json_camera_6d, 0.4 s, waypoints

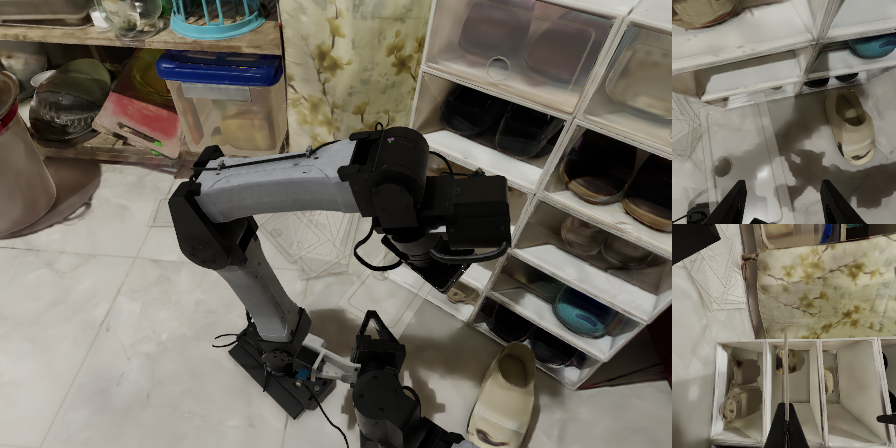R 55 146 665, -1 -67 74, 11 -74 -67, 2. L 145 54 610, 37 32 87, 67 56 -49, 55. Camera 786, 0 -67 -74
{"right": {"position": [0.055, 0.146, 0.665], "rotation": [-0.994, -0.070, -0.083, 0.107, -0.738, -0.666], "gripper": 0.002}, "left": {"position": [0.145, 0.054, 0.610], "rotation": [0.646, -0.763, 0.001, 0.666, 0.563, -0.490], "gripper": 0.055}}

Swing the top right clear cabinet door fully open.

{"right": {"position": [0.059, 0.132, 0.689], "rotation": [-0.995, -0.085, -0.044, 0.094, -0.768, -0.634], "gripper": 0.000}, "left": {"position": [0.188, 0.012, 0.558], "rotation": [0.545, -0.783, -0.300, 0.562, 0.607, -0.562], "gripper": 0.054}}
